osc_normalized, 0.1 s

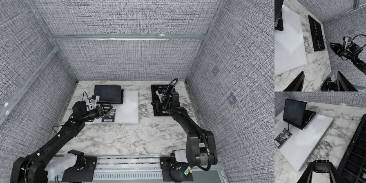R 364 -186 166, 59 60 -53, 55 -79 -29, 28. L 284 123 221, 53 -79 -30, -19 -46 87, 57. Camera -122 -59 902, 63 0 -78, -1 -100 0

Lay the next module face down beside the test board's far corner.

[-0.038, 0.030, 0.021, 0.024, -0.032, 0.042, 0.51, -0.013, -0.038, 0.013, -0.039, 0.024, -0.039, -0.17]
